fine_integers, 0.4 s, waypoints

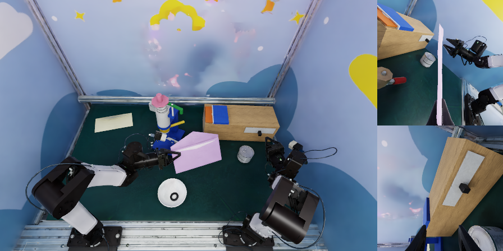R 353 -433 173, 98 7 -19, -16 -31 -94, 41. L 278 -19 186, 27 -96 -8, -74 -26 62, 1. Camera -131 -47 880, 63 -2 -77, -1 -100 2
35275,-43326,17297,-16198,10990,-12613,4131,27791,-1867,18632,16440,-5324,8796,149

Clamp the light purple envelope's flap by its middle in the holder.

34324,-39784,18193,-18413,6498,-12822,5154,26037,4100,19810,16211,-2460,5953,0
